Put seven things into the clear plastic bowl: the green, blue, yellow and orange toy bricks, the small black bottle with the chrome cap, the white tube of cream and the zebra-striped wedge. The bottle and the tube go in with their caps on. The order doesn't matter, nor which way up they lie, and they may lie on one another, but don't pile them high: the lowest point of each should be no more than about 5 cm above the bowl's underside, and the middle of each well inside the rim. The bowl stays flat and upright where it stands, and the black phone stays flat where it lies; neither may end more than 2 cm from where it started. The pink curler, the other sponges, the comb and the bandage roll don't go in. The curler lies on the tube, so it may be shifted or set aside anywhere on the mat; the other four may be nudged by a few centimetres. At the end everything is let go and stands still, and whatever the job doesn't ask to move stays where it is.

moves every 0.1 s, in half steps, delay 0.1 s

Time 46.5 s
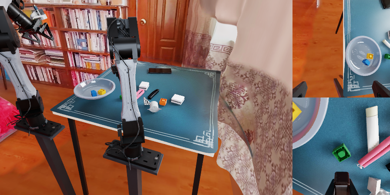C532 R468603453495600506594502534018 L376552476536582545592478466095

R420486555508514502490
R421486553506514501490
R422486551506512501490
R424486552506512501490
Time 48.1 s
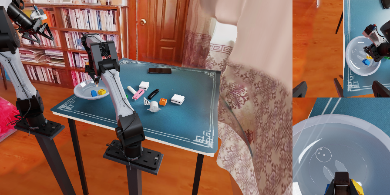C532 R429614478490599513597507523018 L376552476536582545592478466095

R485536522507506499490
R488528516505504498490
R491530514505504498490
R493526510505504498490
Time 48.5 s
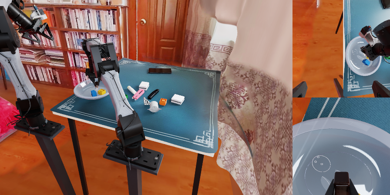C532 R428621479491599512597506521018 L376552476536582545592478466095

R494524508505504498490
R492512512508504497490
R493506514510504498490
R496510513510504498490
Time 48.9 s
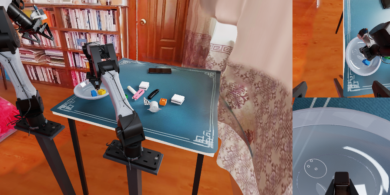C532 R429623478492599511598506521018 L376552476536582545592478466095

R498514513508504497490
R499520511506504496490
R501522512506504496490
R501522512506504496490
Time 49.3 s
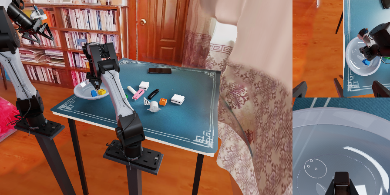C532 R429623478491599512598506521018 L376552476536582545592478466095

R501522512504504495490
R499522511504504495490
R499522511504504495490
R499522511504504495490
R501522512504504495490
R501522512504504495490
R501522512504504495490
R499512511504504495514
R499500511504504495511
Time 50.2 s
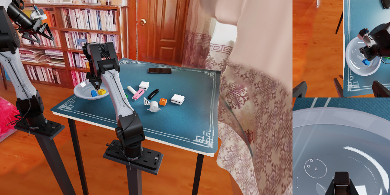C532 R429624478491599512598506521023 L376552476536582545592478466095

R499472511506504496509
R498440513507504499500
R502410510511510501500
R506402505512516503500
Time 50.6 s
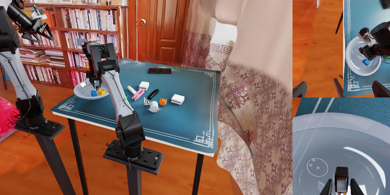C532 R428617480490598515598507520028 L376552476536582545592478466095

R527416484502526501524
R544412472497534501524
R559406469496538500513
R575406465493542497500
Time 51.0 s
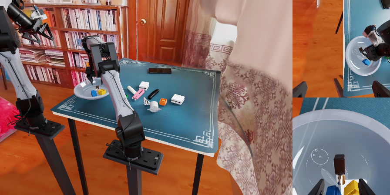C532 R432612476492599510599507509051 L376552476536582545592478466095

R582428457491544496500
R581454450488542497500
R579466447491542496500
R574462456498542499500
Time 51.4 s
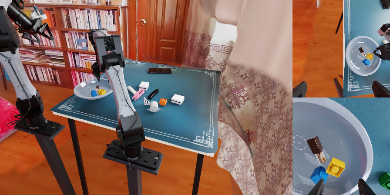C532 R446608467497600499599503489051 L376552476536582545592478466095

R571460467504542500500
R569462471507542499500
R569470476510542498500
R566478474508540497500
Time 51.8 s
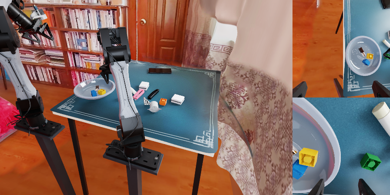C532 R460607458499600494594499467051 L376552476536582545592478466095

R544478488510530498500
R536484495510526498500
R532492498510524498500
R534496490508524497500
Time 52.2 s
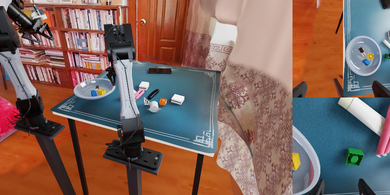C532 R466610454499600491590497456051 L376552476536582545592478466095

R530490497511520496500
R520488505512518497500
R511488510512516497500
R508492511511514496500
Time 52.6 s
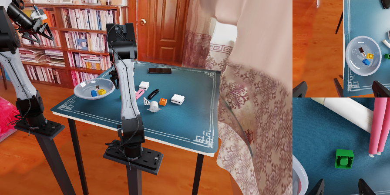C532 R469612453499600491586496450051 L376552476536582545592478466095

R509492509511514496500
R509492509511512496500
R512494508509512495500
R511494510509512495500
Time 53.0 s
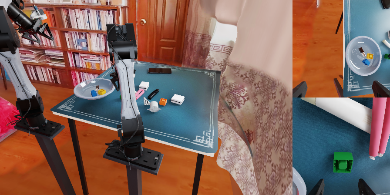C532 R470615452499600490584495446051 L376552476536582545592478466095

R510488511511510496500
R508486511509508495500
R506482510509506495500
R506480510509506495500
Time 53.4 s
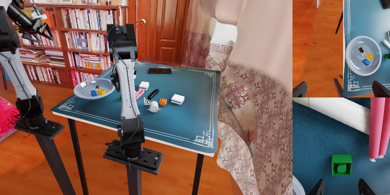C532 R470616452499600490583495444051 L376552476536582545592478466095

R506480510509504495500
R506480510509504495500
R506480510509504495500
R506480510509504495500
R506480510509504495500
R506480510509504495500
R506480510509504495500
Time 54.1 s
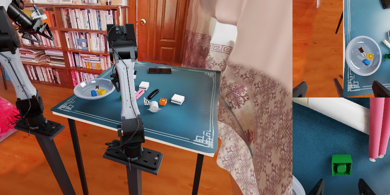C532 R470616452499600490582495444051 L376552476536582545592478466095

R506482510509502495500
R505482509508502497500
R504486506507500499500
R502492505
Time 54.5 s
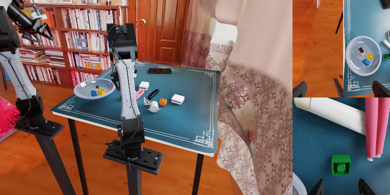C532 R471614453500600493582496443051 L376552476536582545592478466095

R501494503
R502494501
R502494501
R502496501
R503496499
R503496499
R503496499
R503496499
R503496499
R502496501
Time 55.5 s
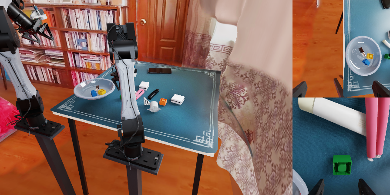C532 R471614453500600494582497443051 L376552476536582545592478466095

hold
hold
hold
R503522504503500499500
R503540508506500501500
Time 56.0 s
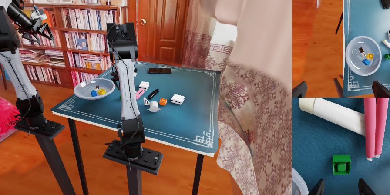C532 R471614453500600495582497443051 L376552476536582545592478466095

R504542506
R501540512508500502500
R499532515510500503500
R498532513508500502500
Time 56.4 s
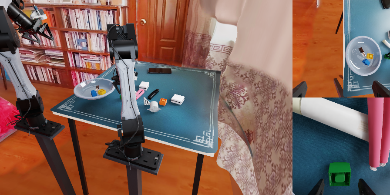C532 R471621453500600497581498442051 L376552476536582545592478466095

R497520510506500501500
R497516512506500501500
R497516510
R499516506
